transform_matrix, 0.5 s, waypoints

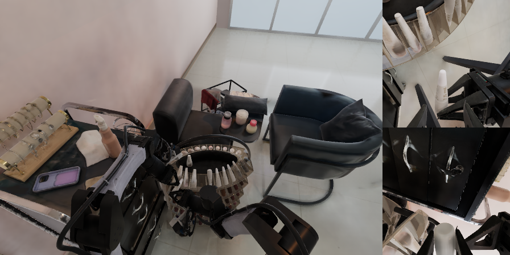R 282 67 380, 48 84 -27, -5 33 94, 22. L 317 66 428, -9 -52 -85, -59 -66 47, 42. Camera -58 2 1111, 70 -2 -71, -5 -100 -2
right matrix: -0.877 -0.052 0.477 0.282 0.435 0.330 0.837 0.067 -0.201 0.942 -0.267 0.380; gripper: 0.022
left matrix: 0.806 -0.585 -0.090 0.317 -0.539 -0.662 -0.521 0.066 0.245 0.468 -0.849 0.428; gripper: 0.042

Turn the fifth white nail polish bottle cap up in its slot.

right matrix: -0.891 -0.074 0.447 0.272 0.403 0.323 0.856 0.068 -0.208 0.943 -0.258 0.382; gripper: 0.012
left matrix: 0.805 -0.585 -0.102 0.320 -0.539 -0.648 -0.537 0.062 0.248 0.488 -0.837 0.430
